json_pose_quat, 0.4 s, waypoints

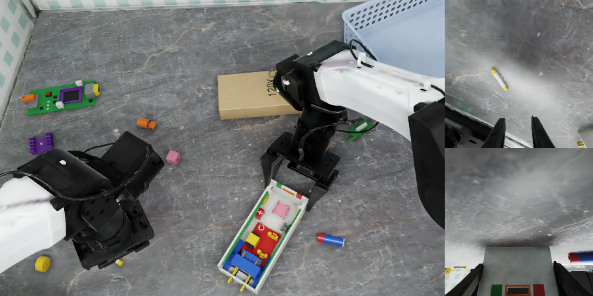R 275 -33 32, -47 26 -85, -49 -87 0, 72. L 160 225 82, 3 10 -99, 53 -85 -7, 28. Camera -1 5 713, 47 11 -88, 6 -99 -9
{"right": {"position": [0.275, -0.033, 0.032], "rotation": [0.070, -0.930, 0.241, 0.269], "gripper": 0.072}, "left": {"position": [0.160, 0.225, 0.082], "rotation": [0.046, -0.961, -0.273, -0.028], "gripper": 0.028}}

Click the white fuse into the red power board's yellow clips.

{"right": {"position": [0.275, -0.033, 0.028], "rotation": [0.067, -0.932, 0.243, 0.262], "gripper": 0.062}, "left": {"position": [0.156, 0.250, 0.074], "rotation": [0.045, -0.885, -0.458, -0.067]}}
